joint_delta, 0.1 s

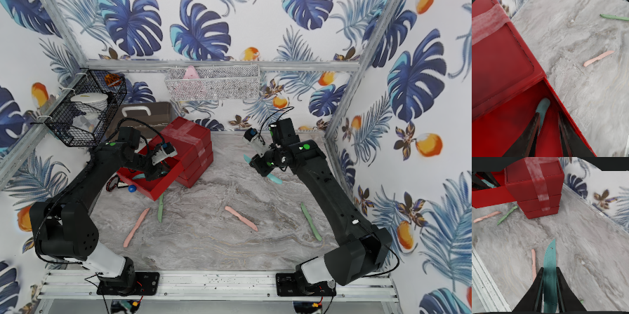R joints 21 83 88 -58 -18 -21, 329 -126 283, 43 49 -76, 74 -67 0, 18. L joints -2 92 79 -55 33 55, 357 198 195, 29 -55 -78, -89 -45 -1, 30. Camera -120 -64 872, 63 0 -78, 0 -100 0

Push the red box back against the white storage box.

R500500500500500500482 L433459462573461367501
